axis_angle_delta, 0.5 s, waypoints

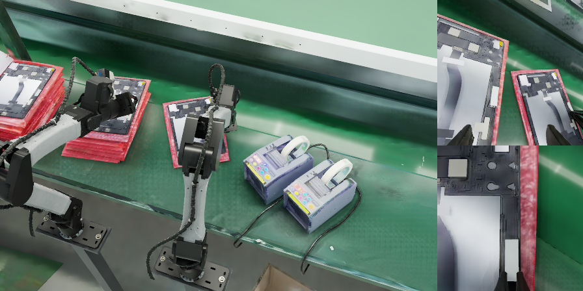R 492 -93 25, 44 28 -86, 53 -85 0, 10. L 371 165 185, 81 0 -59, 28 -89 37, 65. Camera -379 -421 1203, 55 21 -81, 33 -94 -1

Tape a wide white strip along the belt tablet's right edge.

right position: 0.1 -0.2 0.0; rotation: -0.87 -0.50 0.00 0.8; gripper: 2.5
left position: -0.1 0.0 0.1; rotation: 0.92 0.14 -0.36 0.8; gripper: 6.6
